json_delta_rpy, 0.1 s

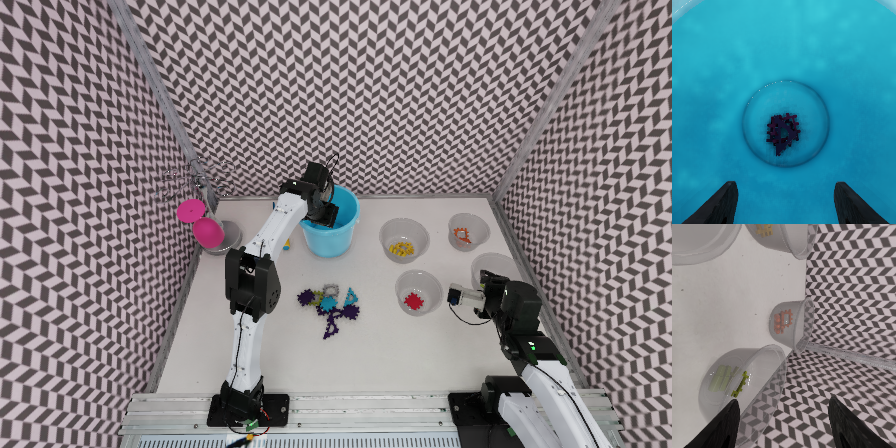R 276 -319 157, 87 -8 -49, 48 -3 87, 63. L 503 124 170, 42 -16 -89, -34 -94 1, 69. Camera -103 74 892, 63 1 -78, 0 -100 -1

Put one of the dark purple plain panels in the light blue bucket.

{"left": {"position": {"x": -15.9, "y": 14.3, "z": 6.6}, "rotation": {"roll": 0.7, "pitch": 0.0, "yaw": -2.2}, "grip": 0.86}}
